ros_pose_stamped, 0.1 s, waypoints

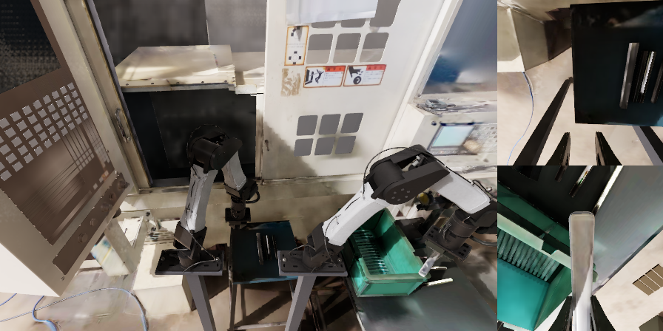R -6 -563 208, -1 0 -100, -77 -63 1, 18. L 227 58 53, 7 5 -100, 9 -100 -5, 26. Camera -410 1 890, 78 1 -62, 1 -100 0
right_pose: {position: {x: -0.0062, y: -0.5633, z: 0.2078}, orientation: {x: 0.903, y: -0.429, z: -0.005, w: 0.004}}
right_gripper: {position: 0.0176}
left_pose: {position: {x: 0.2269, y: 0.0582, z: 0.0526}, orientation: {x: -0.998, y: -0.042, z: -0.036, w: 0.026}}
left_gripper: {position: 0.0259}

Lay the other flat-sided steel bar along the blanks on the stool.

right_pose: {position: {x: 0.0358, y: -0.5018, z: 0.2351}, orientation: {x: 0.932, y: -0.360, z: -0.002, w: 0.024}}
right_gripper: {position: 0.0000}
left_pose: {position: {x: 0.2272, y: 0.1138, z: 0.0893}, orientation: {x: -0.999, y: -0.029, z: -0.043, w: 0.009}}
left_gripper: {position: 0.0261}
